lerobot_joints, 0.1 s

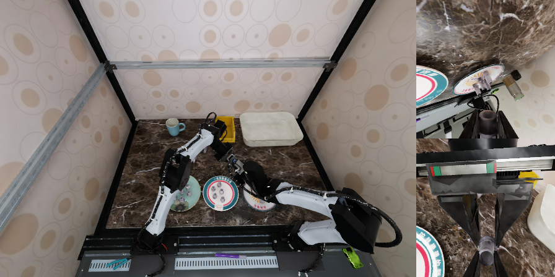R joints 46 80 36 12 21 -17, 317 -73 133, 81 31 -49, 54 -73 43, 14. L joints -32 136 120 -66 45 -64, 348 -62 115, -29 -66 -69, 53 -71 46, 21. Camera -107 76 877, 62 -1 -78, -2 -100 0
{"right_j1.pos": 46.2, "right_j2.pos": 79.8, "right_j3.pos": 35.7, "right_j4.pos": 12.2, "right_j5.pos": 20.9, "right_j6.pos": -17.5, "right_grip.pos": 16, "left_j1.pos": -32.2, "left_j2.pos": 135.6, "left_j3.pos": 120.3, "left_j4.pos": -65.8, "left_j5.pos": 44.9, "left_j6.pos": -63.8, "left_grip.pos": 23}

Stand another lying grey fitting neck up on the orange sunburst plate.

{"right_j1.pos": 46.2, "right_j2.pos": 79.8, "right_j3.pos": 35.7, "right_j4.pos": 12.2, "right_j5.pos": 20.9, "right_j6.pos": -17.5, "right_grip.pos": 8, "left_j1.pos": -32.2, "left_j2.pos": 135.6, "left_j3.pos": 120.3, "left_j4.pos": -65.8, "left_j5.pos": 44.9, "left_j6.pos": -63.8, "left_grip.pos": 41}
